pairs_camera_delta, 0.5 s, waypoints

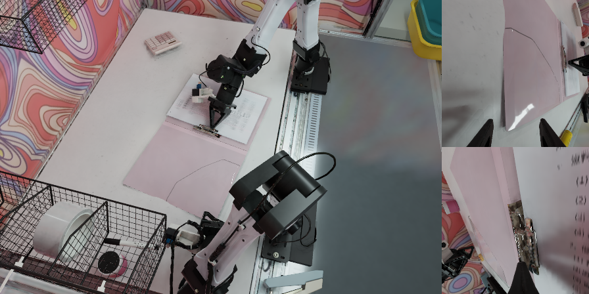R -26 -71 948, -40 87 27, 40 -10 91, 0. L -44 203 764, -23 -35 91, 30 -91 -28, 49. Camera 810, 0 -51 -86

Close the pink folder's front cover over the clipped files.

R: position x=-4 y=+7 z=+8 rotation rx=+0.4 ry=+1.0 rz=+1.5 | L: position x=+8 y=+5 z=+20 rotation rx=-0.5 ry=+2.6 rz=-0.1 grip=+1
